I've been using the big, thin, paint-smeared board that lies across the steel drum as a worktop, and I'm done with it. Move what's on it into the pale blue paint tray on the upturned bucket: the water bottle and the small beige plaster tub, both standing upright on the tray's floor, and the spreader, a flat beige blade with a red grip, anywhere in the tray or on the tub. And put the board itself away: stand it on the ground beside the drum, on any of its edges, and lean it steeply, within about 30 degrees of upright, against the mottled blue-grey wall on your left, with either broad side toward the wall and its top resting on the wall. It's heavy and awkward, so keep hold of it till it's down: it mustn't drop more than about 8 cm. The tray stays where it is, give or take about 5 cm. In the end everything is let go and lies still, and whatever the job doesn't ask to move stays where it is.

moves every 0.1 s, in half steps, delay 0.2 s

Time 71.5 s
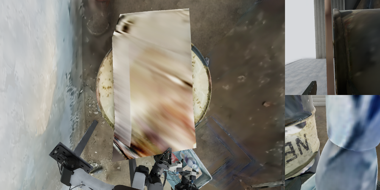C598 R611815112526518595596500473092 L560742165545501589496600501032

R508454438499520494500 L501446506492500495491
R500446436498522498500 L498408520487498489491
R496440431498524498500 L495374532484496480491
R503446444498520496500 L495390530486496479491
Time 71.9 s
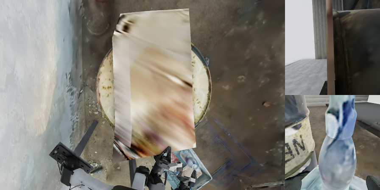C598 R610810103536518592593500463092 L560742165545503589494600499009

R504460460498514498500 L495418528492496481492
R500472474498510500500 L494456520499498494492
R502476478498508500500 L490476517
R506478478498508498500 L490478517503498506492
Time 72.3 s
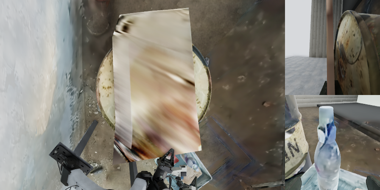C598 R609803095545518588589499455092 L561730167544505589505600492009

R506480480498506496500 L490478517503498506492
R506480480498506498500 L493476515
R504480480498506498500 L497478514
R506482482498506498500 L497482510
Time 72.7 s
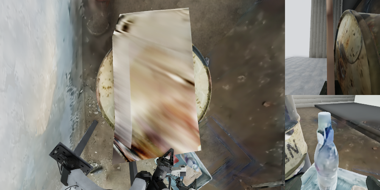C598 R608800093548518586588499452092 L560729167545506589504600491009

R505486488 L497482510
R505490492 L497484508
R507492493 L497486506
R507492493 L498488504
